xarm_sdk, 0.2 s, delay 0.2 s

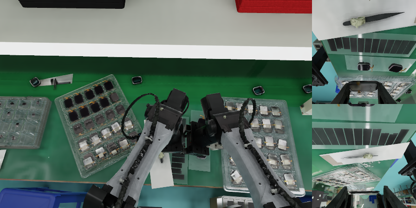R 237 -19 124, -1 50 -87, -100 0 1, 53. L 239 7 131, -1 -25 -97, 100 0 -1, 42. Camera 41 58 836, 44 3 -90, 3 -100 -2
right.set_servo_cartesian([237.2, -18.6, 124.4, 179.1, 29.9, -90.5])
right.set_gripper_position(487)
left.set_servo_cartesian([238.6, 6.7, 130.7, -179.6, 14.4, 90.0])
left.set_gripper_position(385)

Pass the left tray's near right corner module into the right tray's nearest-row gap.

right.set_servo_cartesian([237.4, -18.4, 123.9, 178.9, 29.9, -90.9])
right.set_gripper_position(413)
left.set_servo_cartesian([239.3, 6.4, 130.8, -179.7, 14.5, 90.0])
left.set_gripper_position(350)
